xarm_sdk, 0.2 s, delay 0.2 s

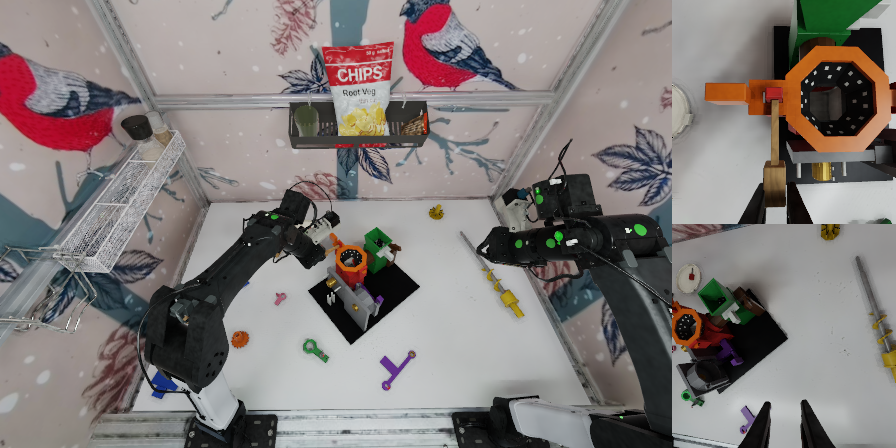R 290 -261 305, 50 21 -84, -1 -97 -24, 22. L 385 107 156, 28 -41 -87, -80 -60 3, 13. Camera -51 62 798, 65 0 -76, -1 -100 -1
right.set_servo_cartesian([289.9, -260.8, 305.2, -163.8, -28.9, -8.7])
right.set_gripper_position(213)
left.set_servo_cartesian([384.5, 107.2, 156.3, 178.0, -29.8, -52.4])
left.set_gripper_position(129)

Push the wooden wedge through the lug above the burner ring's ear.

right.set_servo_cartesian([289.8, -260.6, 305.2, -163.7, -28.9, -8.7])
right.set_gripper_position(216)
left.set_servo_cartesian([386.7, 105.5, 155.7, 178.0, -30.0, -52.1])
left.set_gripper_position(0)
